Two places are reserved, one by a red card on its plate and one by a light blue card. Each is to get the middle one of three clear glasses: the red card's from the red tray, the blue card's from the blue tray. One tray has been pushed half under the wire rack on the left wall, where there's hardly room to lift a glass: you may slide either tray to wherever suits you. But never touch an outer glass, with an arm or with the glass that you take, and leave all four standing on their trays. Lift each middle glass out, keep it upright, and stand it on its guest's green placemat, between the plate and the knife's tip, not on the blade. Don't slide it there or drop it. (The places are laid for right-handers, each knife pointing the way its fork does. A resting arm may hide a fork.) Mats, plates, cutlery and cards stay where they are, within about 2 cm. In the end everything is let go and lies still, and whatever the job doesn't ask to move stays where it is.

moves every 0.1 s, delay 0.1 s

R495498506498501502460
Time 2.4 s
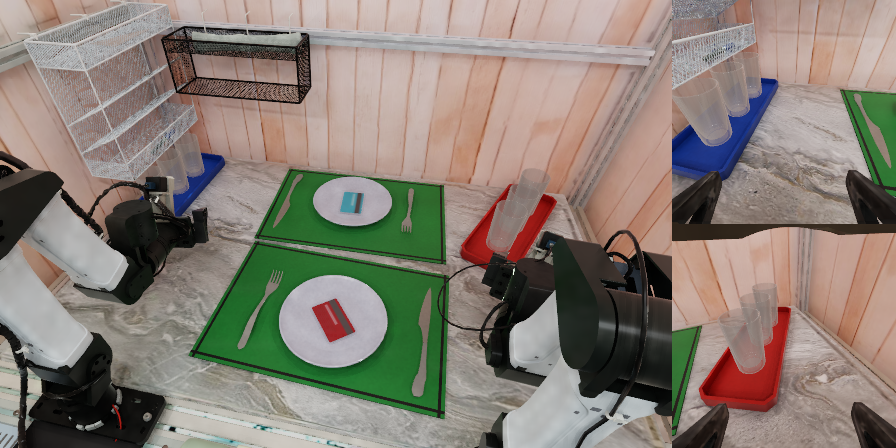C542 R592631368553520582584500446092 L419631408504522598600499496092

R489496513496501503460
R481492524492502506460
R477488532491504509476
R482492524491505508485
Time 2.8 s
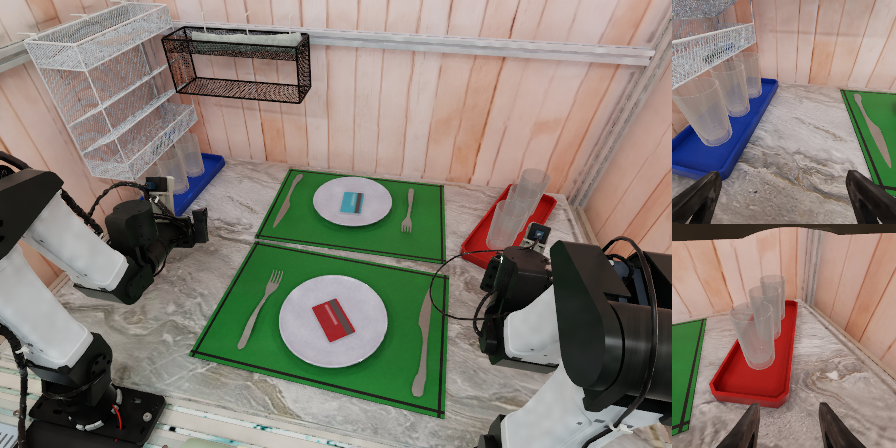C542 R586629376551527582585500447032 L419631408504522598600499496092

R483505520486507510500
R482513518482507511500
R480509521483507511500
R477509524483506511500
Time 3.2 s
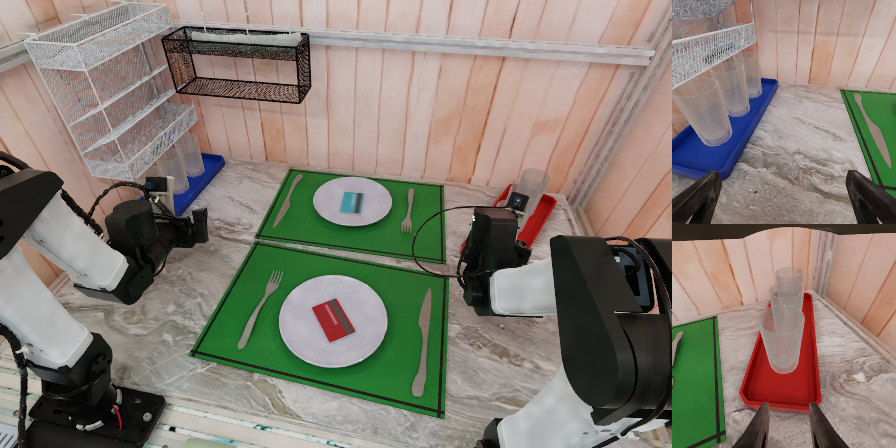C542 R579627385550540577583502445030 L419631408504522598600499496092

R477514521481507511500
R479513518482507510500
R485518517484506509500
R491522513487506508500
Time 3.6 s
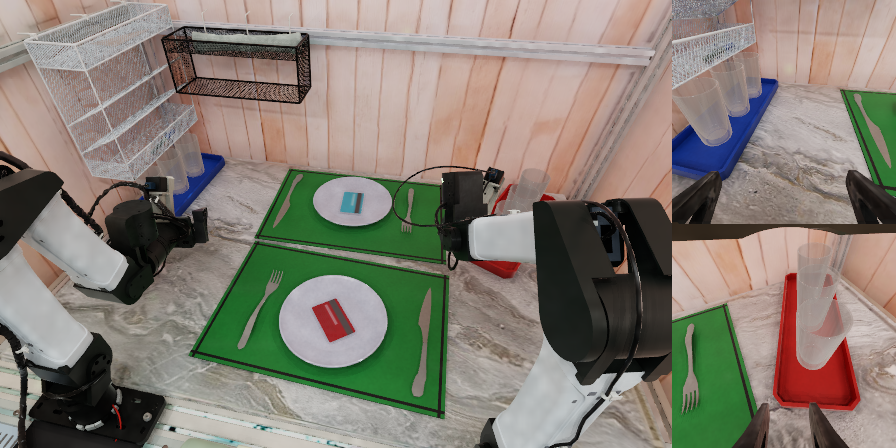C542 R571629395548555568581502442030 L419631408504522598600499496092

R495524512488505506500
R495520512491504505500
R495511510495503504500
R497508508498502504500
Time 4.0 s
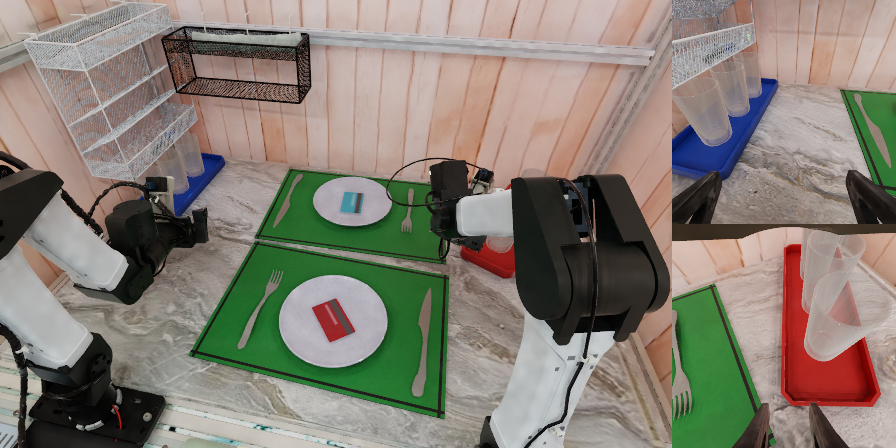C542 R571636399548564560579499438030 L419631408504522598600499496092

R498507506499501503500
R499508506
R501506508
R501504509
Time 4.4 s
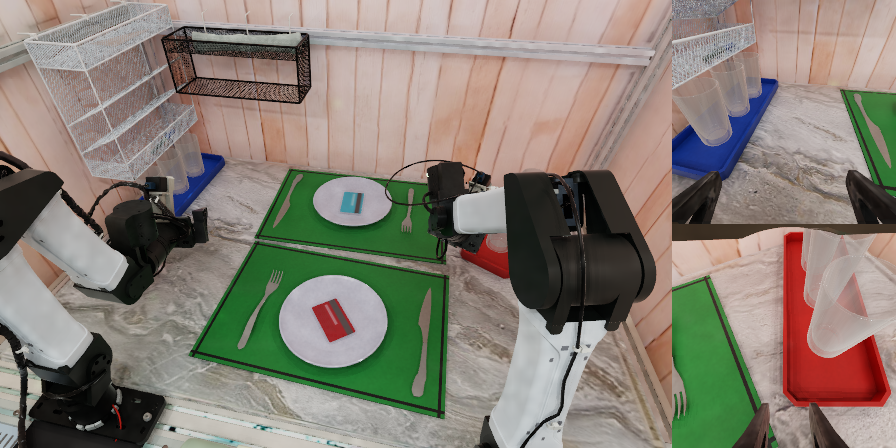C542 R570640399547566558579498438030 L419631408504522598600499496092

R501503511
R502501512503500501500
R502498512503500501500
R502495511503500501500
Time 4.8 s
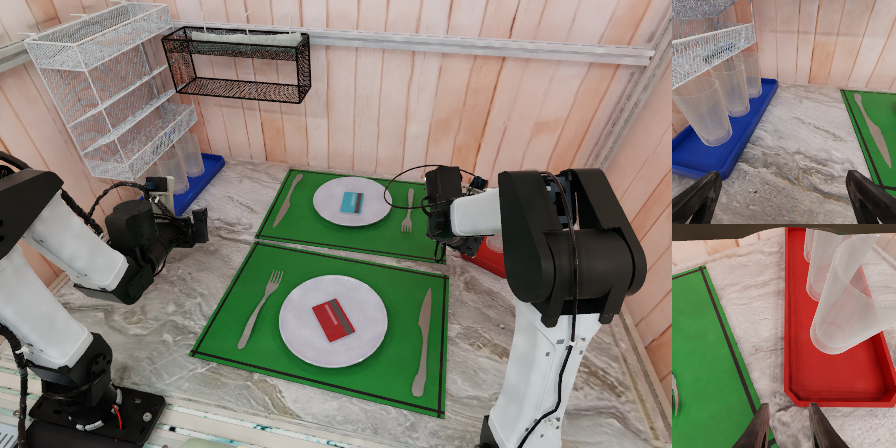C542 R570643399547567557579497438030 L419631408504522598600499496092

R502493510504501501500
R502493509504501501500
R502494508503501501500
R502494508
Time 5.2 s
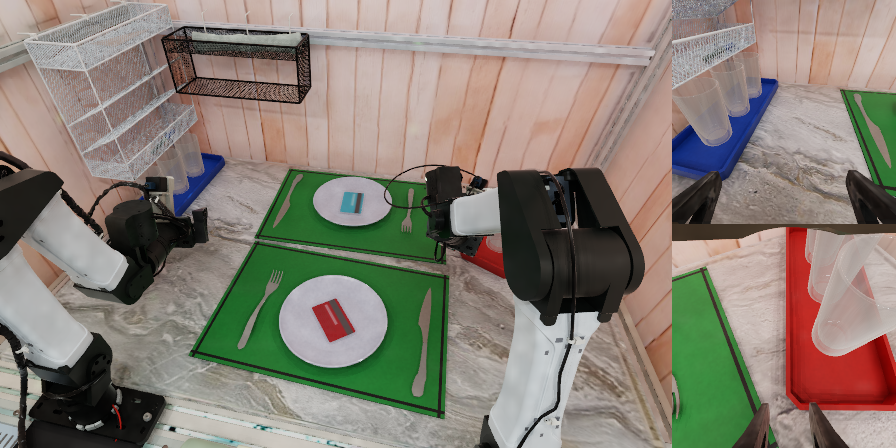C542 R570642400547567558579498438030 L419631408504522598600499496092

R502495507
R502495507
R502495507
R502495507
R502495507
R502495507
R502495507
R501496505
R501499503
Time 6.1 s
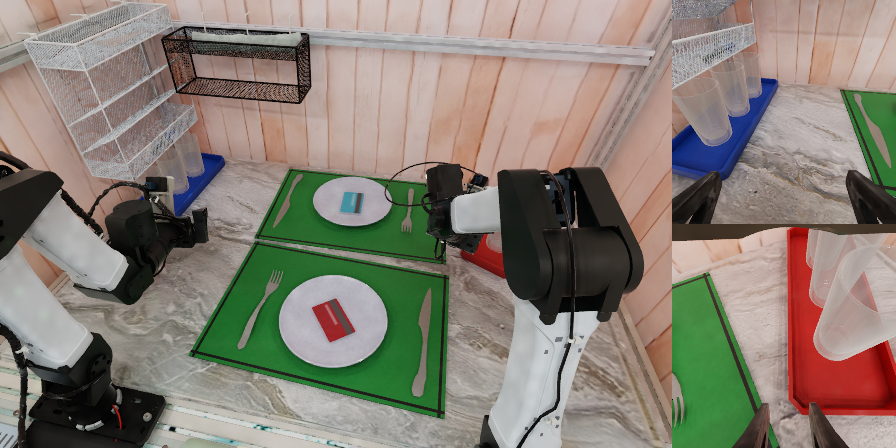C542 R571641402547566559579499438030 L419631408504522598600499496092

hold
hold
hold
hold
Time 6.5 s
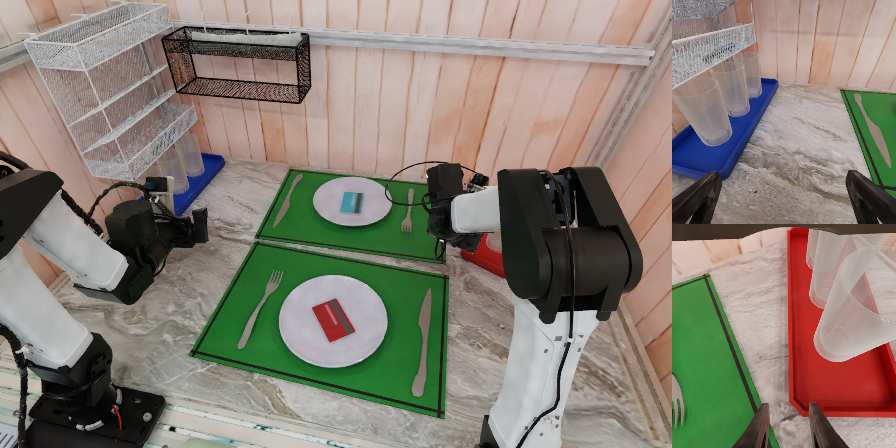C542 R571641402547566559578499438030 L419631408504522598600499496092

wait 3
R504505504
R507511507
R511518510
R511520511500500499500
R507513509
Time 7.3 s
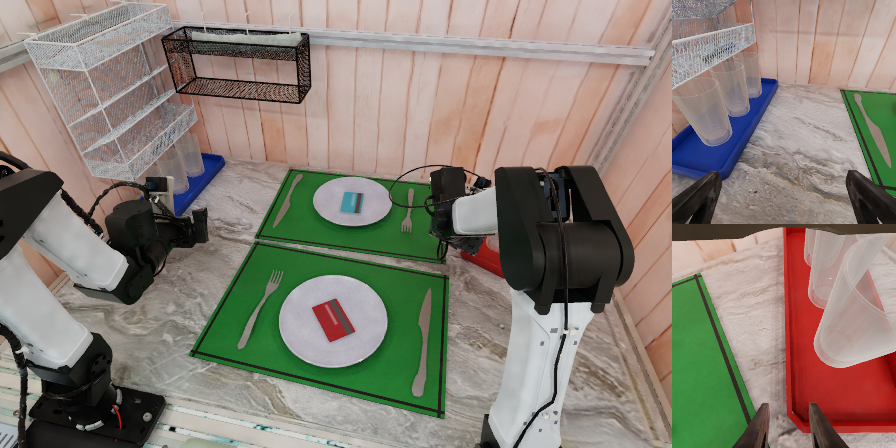C542 R574647404547567557577500436030 L419631408504522598600499496092

R504508509
R503505509
R503506509
R503507506
